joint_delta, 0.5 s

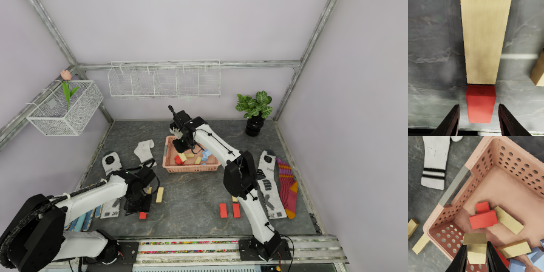R joints 37 134 130 -64 -12 2, 409 52 129, 16 40 -90, 62 -75 -22, 24. L joints -29 83 42 -57 3 -28, 151 212 23, -15 3 -99, -1 -100 -3, 48. Camera -50 -63 790, 64 -1 -77, -2 -100 0

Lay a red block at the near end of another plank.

R504453561382517341476 L500493499502501500501
